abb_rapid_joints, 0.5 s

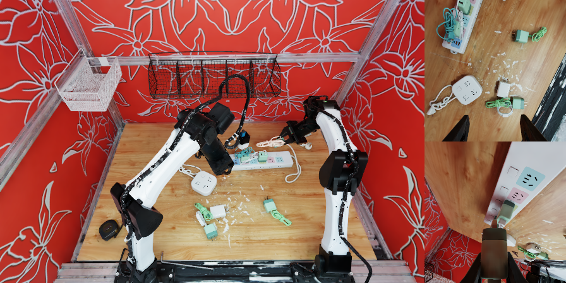R joints -1 136 136 -85 -35 65, 478 -231 162, 12 56 -82, -89 -31 -34, 26. L joints -38 108 124 -89 9 24, 277 31 278, 13 -32 -94, -91 -41 1, 57. Camera -134 63 880, 65 1 -76, -1 -100 -1
T_ROB_R: MoveAbsJ [-1.5,135.7,136.2,-84.6,-34.6,64.7], vmax, fine, tool0;
T_ROB_R: g_MoveTo 26.0;
T_ROB_L: MoveAbsJ [-37.7,107.7,124.5,-88.9,9.2,23.7], vmax, fine, tool0;
T_ROB_L: g_MoveTo 57.2;

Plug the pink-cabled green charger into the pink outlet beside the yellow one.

T_ROB_R: MoveAbsJ [-1.3,142.3,136.0,-87.0,-34.3,82.5], vmax, fine, tool0;
T_ROB_R: g_MoveTo 0.0;
T_ROB_L: g_MoveTo 58.0;
